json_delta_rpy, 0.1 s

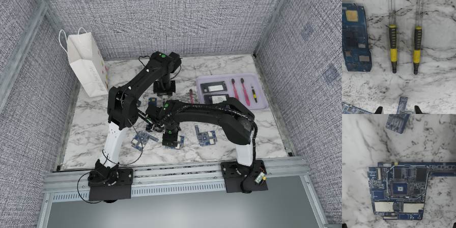R 163 14 69, 0 -2 -100, 98 -17 0, 92. L 353 35 129, -1 1 -100, -4 -100 -1, 26. Camera -169 23 902, 48 -1 -88, -6 -100 -2

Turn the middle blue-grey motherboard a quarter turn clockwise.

{"right": {"position": {"x": 1.6, "y": 3.4, "z": -8.2}, "rotation": {"roll": 1.8, "pitch": -0.8, "yaw": 0.5}, "grip": 0.99}, "left": {"grip": 0.29}}
